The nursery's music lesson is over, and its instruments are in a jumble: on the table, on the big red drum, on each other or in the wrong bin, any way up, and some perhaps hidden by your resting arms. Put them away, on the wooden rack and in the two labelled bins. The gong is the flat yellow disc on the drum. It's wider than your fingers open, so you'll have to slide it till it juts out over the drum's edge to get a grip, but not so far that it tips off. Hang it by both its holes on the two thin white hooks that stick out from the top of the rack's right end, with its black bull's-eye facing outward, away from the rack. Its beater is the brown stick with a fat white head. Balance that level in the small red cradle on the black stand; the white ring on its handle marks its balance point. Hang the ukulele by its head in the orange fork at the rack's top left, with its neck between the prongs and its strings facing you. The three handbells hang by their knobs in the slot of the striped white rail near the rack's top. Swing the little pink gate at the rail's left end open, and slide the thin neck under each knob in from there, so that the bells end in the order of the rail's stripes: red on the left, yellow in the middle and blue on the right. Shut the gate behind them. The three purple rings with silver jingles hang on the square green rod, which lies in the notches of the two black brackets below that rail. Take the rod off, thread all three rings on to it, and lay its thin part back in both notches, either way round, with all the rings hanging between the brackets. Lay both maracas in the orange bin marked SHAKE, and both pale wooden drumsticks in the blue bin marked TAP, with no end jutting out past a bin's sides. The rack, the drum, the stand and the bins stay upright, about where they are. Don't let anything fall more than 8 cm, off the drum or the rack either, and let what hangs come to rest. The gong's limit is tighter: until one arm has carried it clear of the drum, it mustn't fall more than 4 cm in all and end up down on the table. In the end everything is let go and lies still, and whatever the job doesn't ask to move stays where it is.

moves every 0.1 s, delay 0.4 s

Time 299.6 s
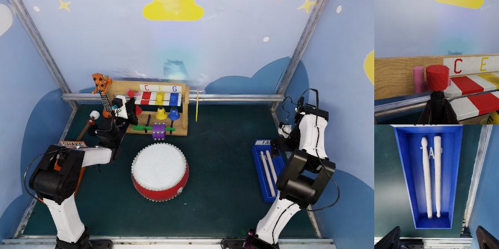C551 R603687362500600499600500501095 L447658415528481594596500471015

L507504499
L498499500
L493497502
L493497501
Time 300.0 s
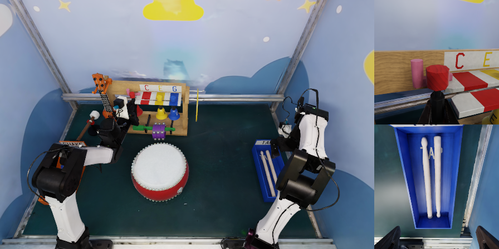C551 R603687362500600499600500501095 L448662416529483594596500471015

L495497501
L495498501
L495498501
L495498501
L496498501
L498498500
hold
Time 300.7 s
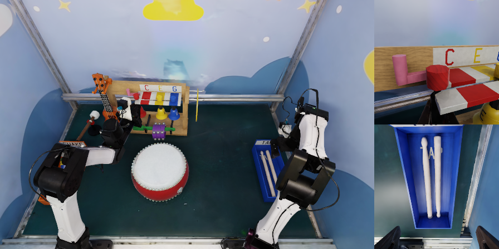C551 R603687362500600499600500501095 L451663416532484593595500468015

hold
L500498499
L501502499
L502505500
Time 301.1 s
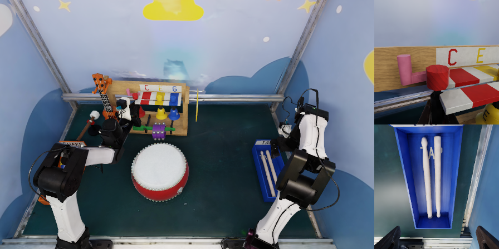C551 R603687362500600499600500501095 L450663416531484594595500469015

L502505500
L502507500
L502506500
L502504499
L502505499
L502505499
L502505499
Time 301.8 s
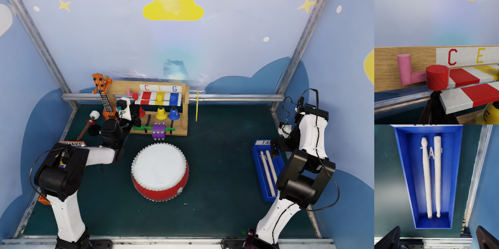C551 R603687362500600499600500501095 L450663416531483594595501469015

L502505499
L503504500
L505504500
L508503500499498500490
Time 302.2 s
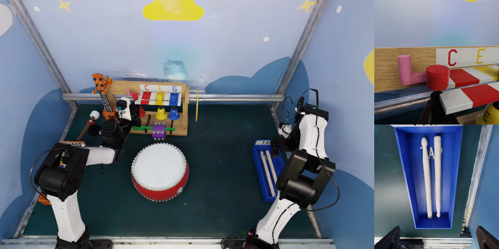C551 R603687362500600499600500501095 L450663416531483593595501469015

L511502499
L516500499
L516500500
L515500501
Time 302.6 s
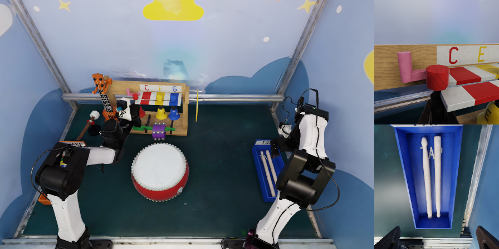C551 R603687362500600499600500501095 L450664416530483594595501469015

L513500501
L512500501
L511500501
L512500501499501500490
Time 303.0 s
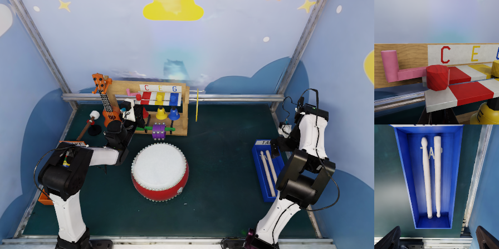C551 R603687362500600499600500501095 L454664416529483594595500470015

L512500501
L509500501
L506500501
L504500501
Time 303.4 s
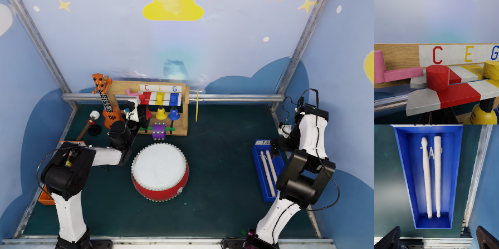C551 R603687362500600499600500501095 L457664415529483594596500470015

L504500501
L504500501
L504500501
L502500501
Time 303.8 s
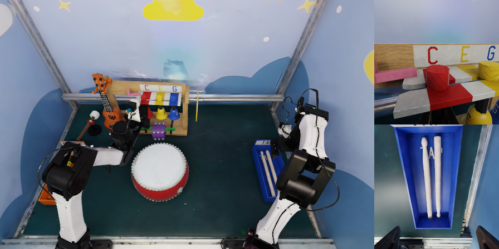C551 R603687362500600499600500501095 L459664415530483594595500470015

hold
hold
hold
hold
L500500500500500500534
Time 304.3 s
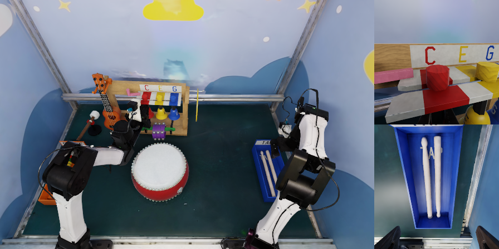C551 R603687362500600499600500501095 L460664415530483594595500469015

L500499500501500500534
L497500492501500500526
L495501484
L492507474
L490508466499500500500
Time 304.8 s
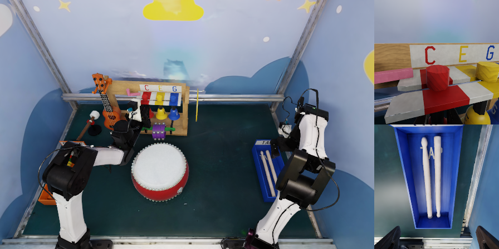C551 R603687362500600499600500501095 L460664415530483594595500469034

L490505469495501500500
L490505475490501500500
L484499479484501500487
L477501479478501501487
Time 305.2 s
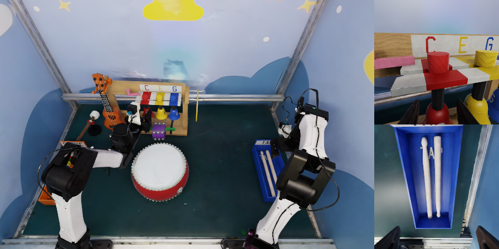C551 R603687362500600499600500501095 L459668412530487594595501469047

L472487483476502502492
L467477488476502504500
L469474503475502506500
L473474514474502508500
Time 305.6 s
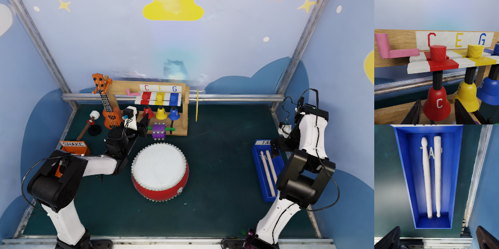C551 R603687362500600499600500501095 L457668405531493595595500469043

L479490520473503510500
L482507521472503512500
L490525517475503510500
L496530513479503508500
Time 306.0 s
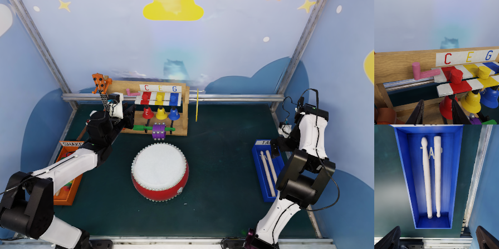C551 R603687362500600499600500501095 L446650405529509595596497471035

L499528506486503505500
L500517505492502502500
L501510505496502501500
L501505507
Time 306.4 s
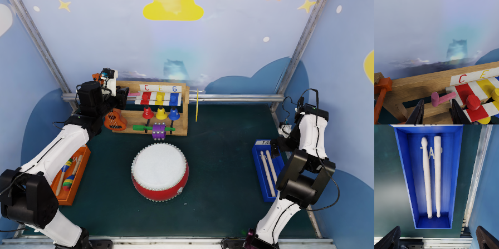C551 R603687362500600499600500501095 L441640413528523593596501471035

L502503507500501499500
L501503505
L501502503
L500500502
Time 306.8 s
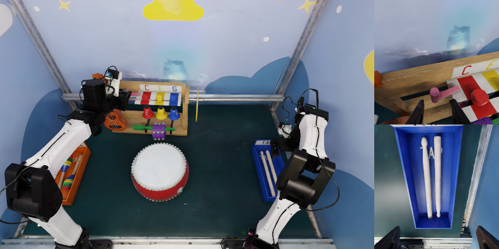C551 R603687362500600499600500501095 L442647415528535589595501470035

hold
hold
hold
hold
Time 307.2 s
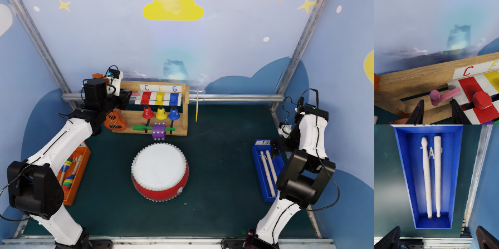C551 R603687362500600499600500501095 L442647416528535589595501469035

hold
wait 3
L498501501
L498501500
hold
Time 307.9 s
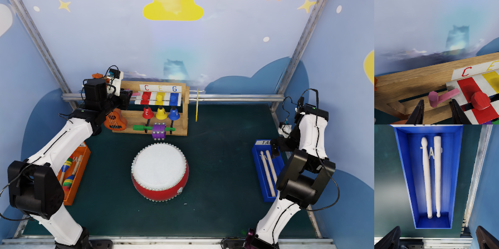C551 R603687362500600499600500501095 L443647417529535589595501468035

hold
hold
hold
L502503505
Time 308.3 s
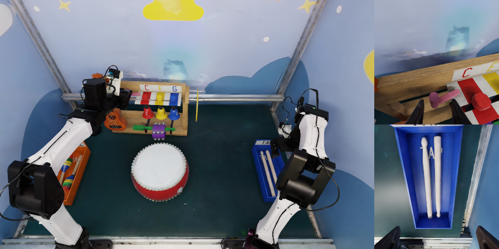C551 R603687362500600499600500501095 L442647417529534589595501468035

L504504510
L506506515
L506504516
L506500515
L506498514
L506495510
L505495505
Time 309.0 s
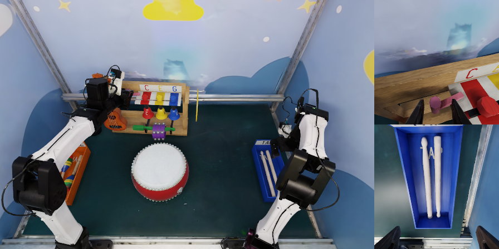C551 R603687362500600499600500501095 L443650420529536589595500469035

L508495500501501500487
L511495498501501500487
L511495498501500501493
L508495499
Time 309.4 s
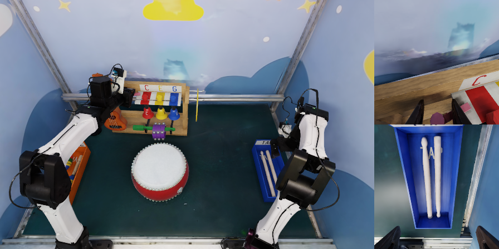C551 R603687362500600499600500501095 L443652424529536589595500469035

L508495499
L505495499
L505494496
L505494492
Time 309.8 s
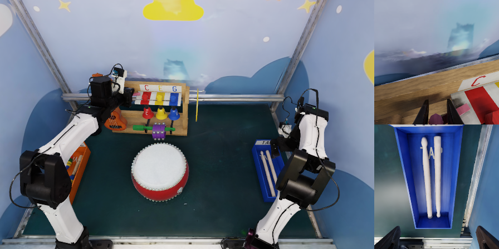C551 R603687362500600499600500501095 L444652424530536589595500468023

L506495488
L506495484
L507495481
L508495479
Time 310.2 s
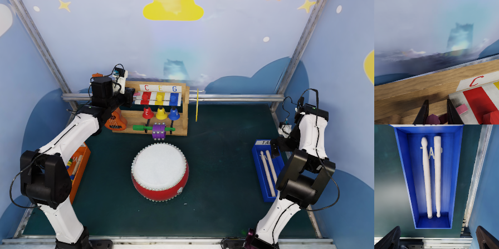C551 R603687362500600499600500501095 L445652424529536589595500469023

L509495480
L510495480
L512495479
L513495478
